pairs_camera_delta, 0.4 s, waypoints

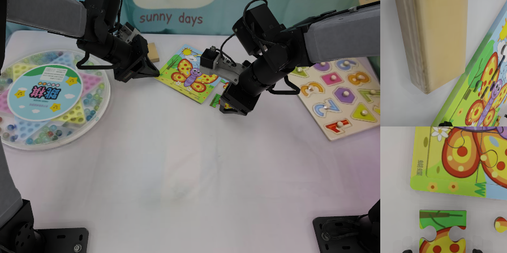R 90 -61 631, -36 30 88, 47 -76 45, 50. L -89 -138 676, 63 23 74, 73 -48 -48, 0. Camera 533, 3 -51 -86

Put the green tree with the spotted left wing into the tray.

R: position x=+1 y=+5 z=+7 rotation rx=-0.9 ry=+0.7 rz=-0.1 grip=+1 | L: position x=-4 y=+4 z=+3 rotation rx=-1.0 ry=-1.5 rz=-0.3
